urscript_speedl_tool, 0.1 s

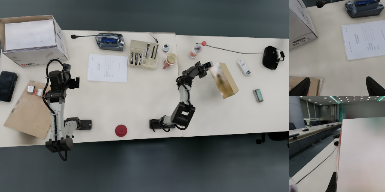R 580 1038 369, 94 -4 34, 34 0 -94, 5. L -307 1106 284, 9 77 63, 99 0 -16, 94. Camera 1331, 13 98 15, 99 -14 0

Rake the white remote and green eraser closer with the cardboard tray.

speedl(in_tool([-0.033, 0.010, 0.127, 0.01, 0.09, -0.01]), a=5) # right
rq_move(255) # right
speedl(in_tool([0.000, 0.000, 0.000, 0.00, 0.00, 0.00]), a=5) # left
rq_move(0) # left
